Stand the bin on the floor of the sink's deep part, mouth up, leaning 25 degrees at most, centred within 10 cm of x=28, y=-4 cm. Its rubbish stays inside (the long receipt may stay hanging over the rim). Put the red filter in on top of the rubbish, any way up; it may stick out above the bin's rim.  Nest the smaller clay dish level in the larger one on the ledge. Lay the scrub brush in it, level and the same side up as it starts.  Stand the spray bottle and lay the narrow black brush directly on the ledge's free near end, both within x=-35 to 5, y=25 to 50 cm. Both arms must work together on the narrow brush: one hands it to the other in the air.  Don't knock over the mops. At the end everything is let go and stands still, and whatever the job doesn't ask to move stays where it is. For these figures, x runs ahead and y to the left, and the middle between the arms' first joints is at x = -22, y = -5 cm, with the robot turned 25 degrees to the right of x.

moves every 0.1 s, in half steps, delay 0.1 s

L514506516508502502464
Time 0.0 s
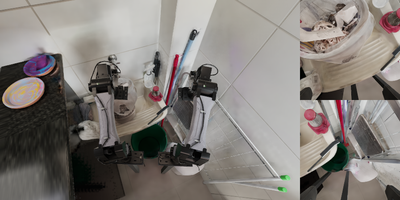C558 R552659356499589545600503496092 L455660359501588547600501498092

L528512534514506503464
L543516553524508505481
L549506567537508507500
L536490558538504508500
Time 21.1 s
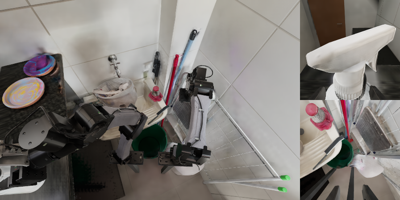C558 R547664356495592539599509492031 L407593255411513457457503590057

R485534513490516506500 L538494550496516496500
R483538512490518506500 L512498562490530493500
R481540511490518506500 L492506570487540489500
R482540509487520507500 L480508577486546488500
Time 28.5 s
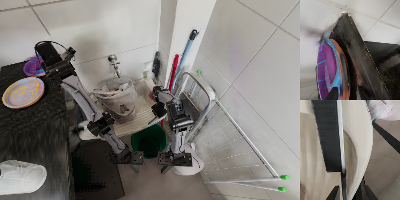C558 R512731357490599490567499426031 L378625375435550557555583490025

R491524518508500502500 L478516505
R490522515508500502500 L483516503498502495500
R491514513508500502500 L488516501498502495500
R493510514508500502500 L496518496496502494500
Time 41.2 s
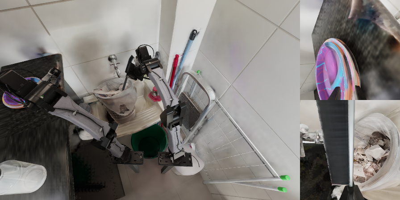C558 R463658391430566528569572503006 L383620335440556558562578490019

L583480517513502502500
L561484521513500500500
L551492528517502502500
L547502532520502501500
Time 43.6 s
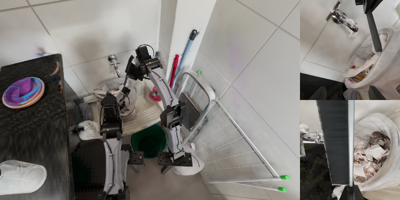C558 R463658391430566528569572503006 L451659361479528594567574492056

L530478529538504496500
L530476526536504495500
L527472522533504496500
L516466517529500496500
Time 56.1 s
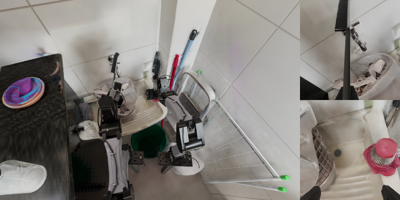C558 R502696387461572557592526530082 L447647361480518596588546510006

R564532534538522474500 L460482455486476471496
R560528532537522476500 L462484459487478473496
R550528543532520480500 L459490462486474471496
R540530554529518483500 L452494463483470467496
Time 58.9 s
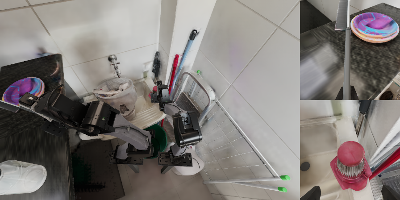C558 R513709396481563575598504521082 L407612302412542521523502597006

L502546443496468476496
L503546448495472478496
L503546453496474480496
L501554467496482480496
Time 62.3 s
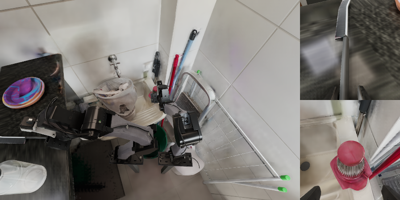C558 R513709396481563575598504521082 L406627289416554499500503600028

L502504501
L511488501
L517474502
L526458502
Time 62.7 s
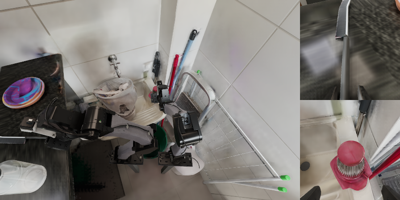C558 R513709396481563575598504521082 L407626289416554499500502600028

L522450504
L516460508500504500500
L513470515500508500500
L509478531499516502500
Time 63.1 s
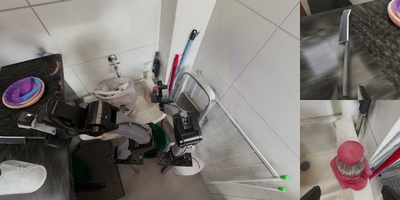C558 R513709396481563575598504521082 L410618289415552499500502600028

L506480546499524506500
L504484564501534507500
L503486571503536508500
L508490578504538506510
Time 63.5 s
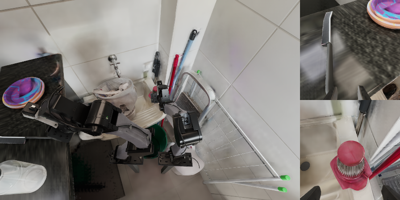C558 R513709396481563575598504521082 L412617298416552513517502599028

L511496581505536503510
L505492558505524503506
L509494554506520501500
L512500557507520499500
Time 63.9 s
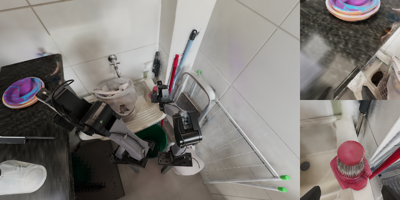C558 R513709396481563575598504521082 L415619312423555533540501592038

L515502559507520499500
L514512556505516494500
L512514557506512492500
L512516557504512491500
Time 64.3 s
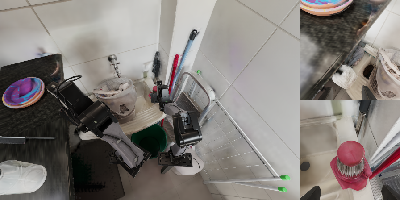C558 R513709396481563575598504521082 L420623322433558545555498584038

L506528559501506489500
L502536559497502487500
L496540558496498487500
L488544561493492487500
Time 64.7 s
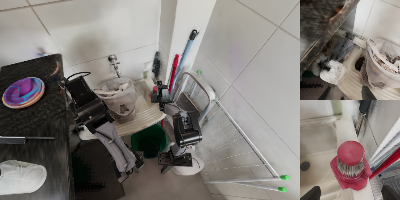C558 R513709396481563575598504521082 L425630331443565550563495578038

L487548563490490488500
L488546559491490491500
L486548560490486493500
L487550563487486494500
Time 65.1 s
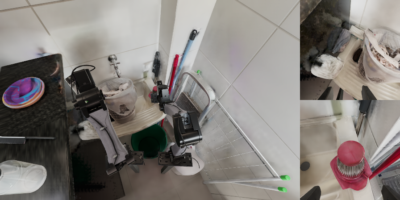C558 R513709396481563575598504521082 L426640339450575543563497578038

L488544559488486496500
L488550559487484498500
L490556560485484499500
L491552558486484502500
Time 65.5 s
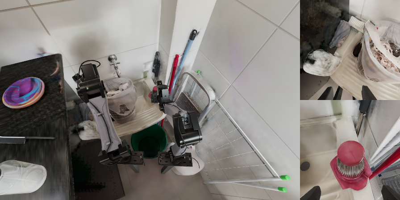C558 R513709396481563575598504521082 L427651348454583533560502580038

L490554560485484504500
L490558560483484503500
L492556556485484504500
L494558557484486505500
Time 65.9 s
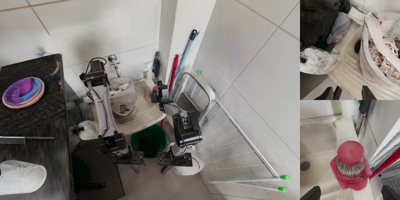C558 R513709396481563575598504521082 L427660356455587523557508582038

L496556554483486507500
L496550549485488508500
L494540539487488507500
L493528532491490509500
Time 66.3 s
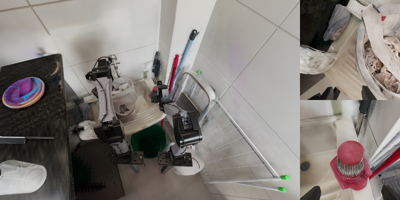C558 R513709396481563575598504521082 L428670363456589512554515583038

L493520528493492510500
L494518526495494511500
L494514526496494509500
L495510524497494510500
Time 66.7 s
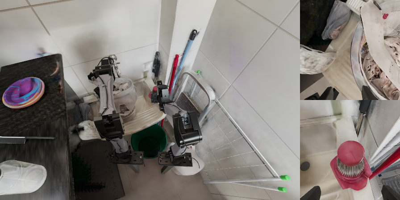C558 R513709396481563575598504521082 L428675366456589508552519583038

L496510522496496509500
L496508522496496509500
L496508522496496509500
L494504521497496510500
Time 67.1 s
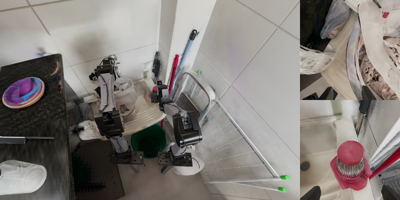C558 R513709396481563575598504521082 L428678368456590504551521583038

L496498518499498511500
L495492515501498512500
L494490513501498512500
L495492511500498509500
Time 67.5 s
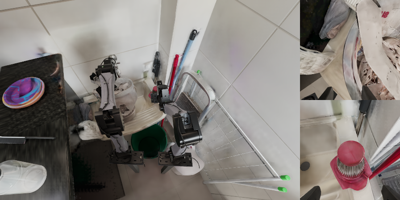C558 R513709396481563575598504521082 L428679369456590504551522583038

L493492510500498509500
L496494509498498508500
L496496504499498506500
hold
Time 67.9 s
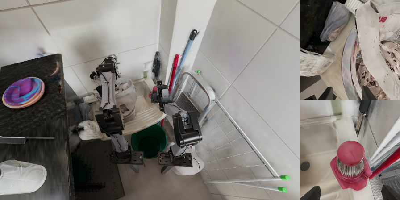C558 R513709396481563575598504521082 L427678370453588504549523584038

hold
hold
hold
hold
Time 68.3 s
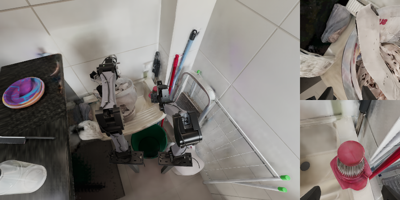C558 R513709396481563575598504521082 L427678370451587504549523584038

R496512516 L490516497
R495524533 L480530499
R490540555 L467552499
R488546574 L457562501
R487534576506500501500 L453558504
R488522574510500503500 L458550508
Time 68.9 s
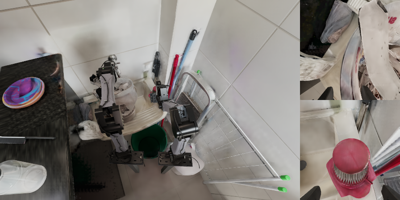C558 R512717401482567572598503521082 L423686370451587501548526584038

R490512564510500503500 L468540511504504500500
R492510556510500503500 L473534509504506500500
R495506538508500502500 L484522505504504497500
R497500528508500502500 L490518502
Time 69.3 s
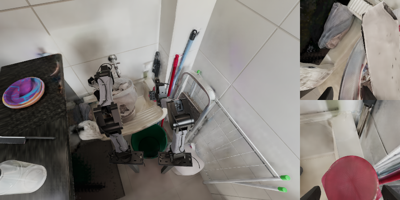C558 R511721408482566573598503521082 L418691371450587502547525584038

R498498521506500501500 L494512499
R499498520506500501500 L496512498
R499498520 L497512496
R500500518 L498512495
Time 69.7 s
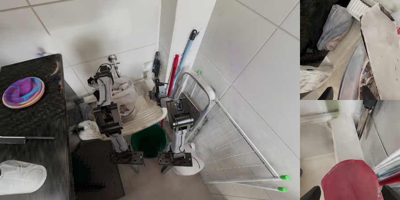C558 R510721409482565574598503521082 L417691372450586503548524584038

R499500515504500502460 L500512496499504497462
R500500509504500502460 L501508498499502497462
R500498504502500501460 L502502496499502497479
R499498502502500501460 L504502496499500497479
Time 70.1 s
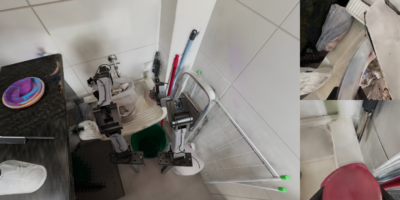C558 R510721411482564575598504521062 L417693372451587503549524584022

R499498502502500501460 L504502496499500497479
R499498502500500500460 L504502496
R500484500 L506498496503500499490
R501470498 L507494495506498496490
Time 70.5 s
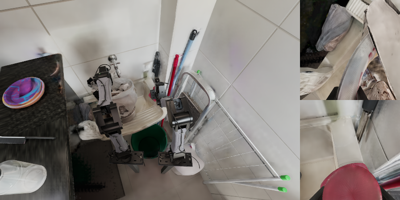C558 R510721411482563575598504521062 L417693372451587504549524584022

R500450496 L508490497511498496490
R502432492 L507486499513496496490
R504406488 L509480500519496494490
R505380489 L511476501525494495490
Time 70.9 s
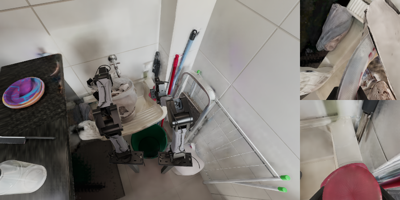C558 R510719411482565574598504520062 L417693370451587505548523585022

R508366488504498500490 L512470504530492495490
R512372484 L512466508534492495490
R512398477498496499490 L512466512534492495490
R512412472496494498490 L512464517536492495490
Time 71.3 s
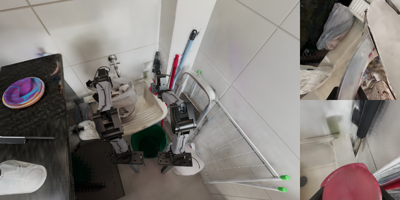C558 R512700413482561577598504520062 L417692368451587509547517586022

R508420470494494499490 L510462521537494498490
R507420472496494498490 L507462521537494498490
R504418475498494499490 L505460525537492498490
R502434474500494500490 L504462529534492499490
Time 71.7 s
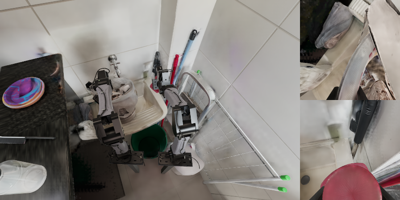C558 R513693413482563575598504521062 L419691366451586513547513587022

R502442474 L501462530533492501490
R502448474 L500462531535492502490
R503444477 L500460531535492502490
R502438479 L499460533535492502490
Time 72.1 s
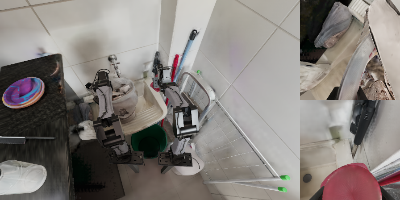C558 R514689412481565574598504522062 L419690365451586516547511588022

R502438479504496500490 L498460535535492502490
R502438479504496500490 L497460537535492502490
R502438479504496500490 L499458538538492501490
R502442479504496500490 L498458539538492501490
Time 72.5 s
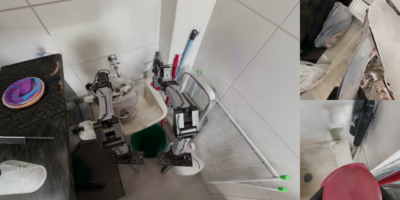C558 R514686412481565574597504522062 L420690365451586517547510588022

R500448478504496500490 L496460540535492502490
R500454478504496500490 L496460540535492502490
R500456478504496500490 L496460540533492501490
R499454479506496501490 L496460540533492501490
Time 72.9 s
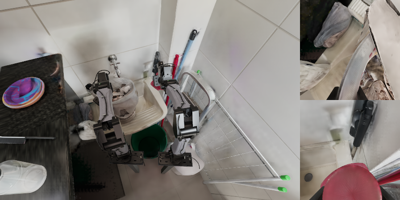C558 R514685412481565573597504523062 L420690365452586518547508588022

R499454479506496501490 L495460538530492502490
R499458484506498501490 L492462530524494505490
R500472491 L492464521517498506490
R500492496 L495470515511500505490
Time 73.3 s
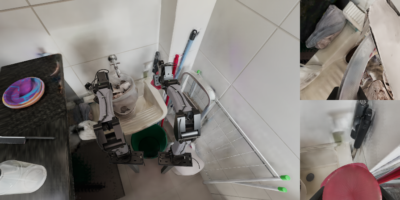C558 R514679410479563575597503524062 L420688369452584525544498590022

R499510497 L496478509506500505490
R499514497 L496484507
R500510500 L496490504
R499510502 L495492502
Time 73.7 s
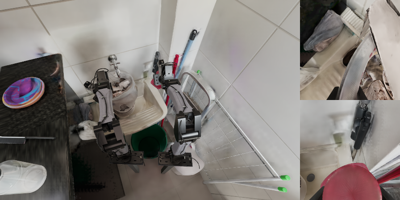C558 R514678410479563575597503524062 L420686370451583528543495590021

R499508502 L496496500
R499508502 L496498498
R499508502
R499508502
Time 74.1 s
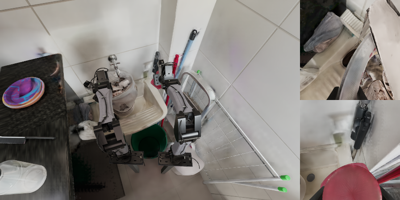C558 R514678410479563575597503524062 L419685370450582528543495590021

R499508502
R499508502
R499508502
R499508502
R499508502
R499508502 L509502509504502502490
R500508500 L519504516508504506490
R502508501 L531510527514504512490
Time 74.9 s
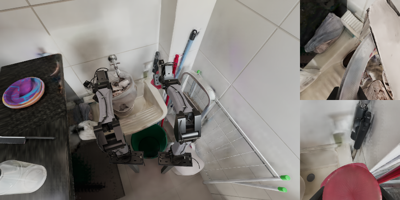C558 R514678410479563575597503524062 L419685370449581529543495590021

R502506501 L544520533517506515490
R500506500 L548544537516504512490
R500508500 L547560541516502512490
R500506500 L530548530513498509490
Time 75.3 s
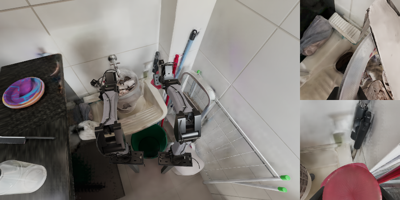C558 R514678410479563575597503524062 L427687375446576538549492587021

R500504500 L523552529512498508490
L522560531512498508490
L518558527508496506490
L527574527504498504490
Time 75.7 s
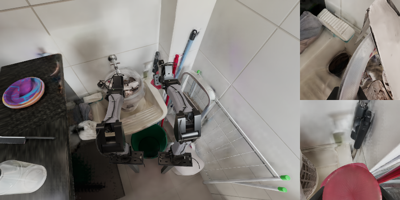C558 R514678410479563575597503524062 L432693379445571543552489585021

L530584530
L523580525
L525586521
L521582517
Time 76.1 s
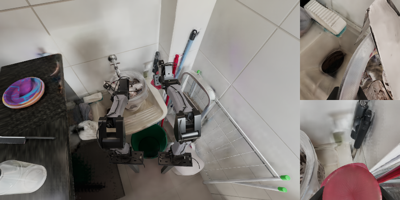C558 R514679410479563574597503524062 L438702384445570545554489583021

L517576515501494503490
L513576509499494502490
L507572504499494502490
L504566502499494502490
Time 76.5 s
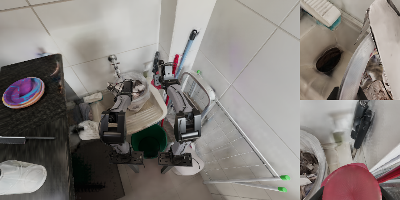C558 R514679410479564574597503524062 L440708386445570546554488583021

L501556498498494504490
L500554496496494503490
L501552494496494503490
L499556493496494503490
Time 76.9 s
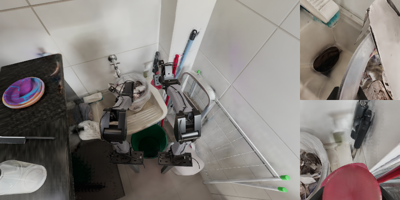C558 R514679410479564574597503524062 L441712387445569547554487583021

L498556495495494502490
L498560495494496504490
L498562495492496503490
L496562494494496504490
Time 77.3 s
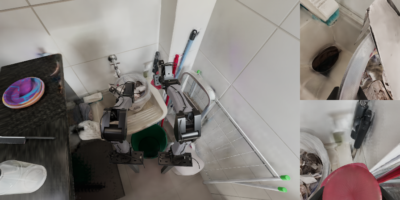C558 R514679410479564574597503524062 L442714387445569547553486583021

L496552494495496502490
L496546491495494502490
L496540491495494502490
L496540491495494502490
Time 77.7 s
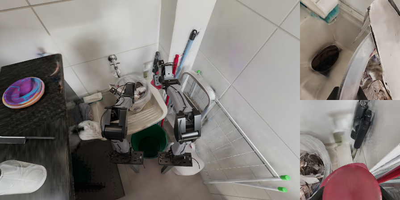C558 R514679410479563575597503524062 L442716387445569547554486583021

L496540491495494502490
L495538493495494502490
L493532492496496503490
L493530492496496503490
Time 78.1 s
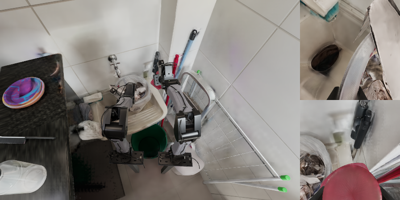C558 R514679410479563575597503524062 L442717387445569546553487583021

L493530492496496503490
L495526493496496503490
L495522493496496503490
L495514493
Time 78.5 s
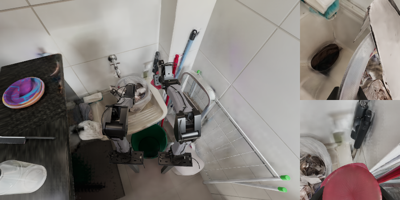C558 R514679410479563575597503524062 L442719387445570546553487584021

L495506493
L496504494
L496504494
L496504494
L496504494
L496504494
L496504494
L496504494
L496504494
L496504494
L496504494
L496504494497498501519
L496504494497498501519
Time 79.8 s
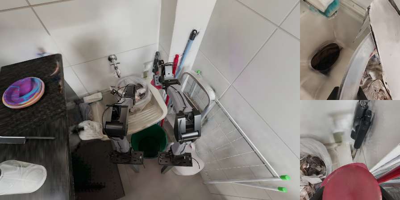C558 R514679410479563575597503524062 L442720387444569546553487584022

L498504495497498501516
L506516487487506500500
L510520485483510498500
L508520484483510498500
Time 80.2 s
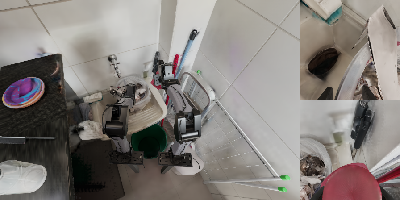C558 R514679410479563575597503524062 L440718388441565547549483586039

L517504475484508496500
L528490467486508497500
L539468457488506496500
L549442455497506496500
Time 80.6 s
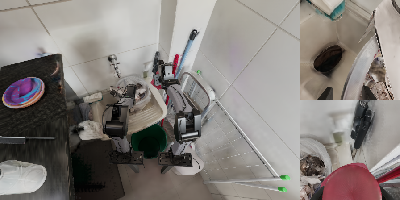C558 R514679410479563575597503524062 L442720385441568543550489586039

L535432457504498497500
L514438462504490500500
L481454466504476506500
L461458474505466512500
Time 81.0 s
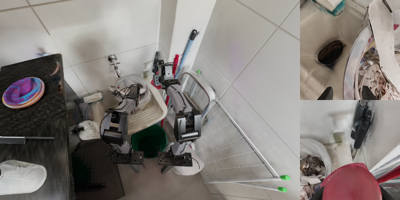C558 R514679410479563575597503524062 L447714380442569543551490585039

L441456484510458516500
L424462487513450520500
L411478487509446522500
L403486483506444523500
